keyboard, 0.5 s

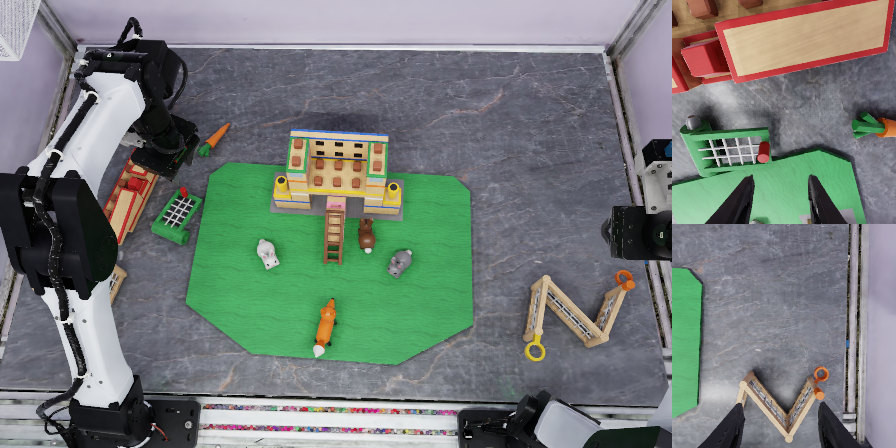R 390 665 258, 1 91 41, 100 0 -2, 52. L -290 789 425, -1 100 -5, 43 5 90, 39. Camera 863, -2 93 38, 100 2 0

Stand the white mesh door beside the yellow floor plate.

-
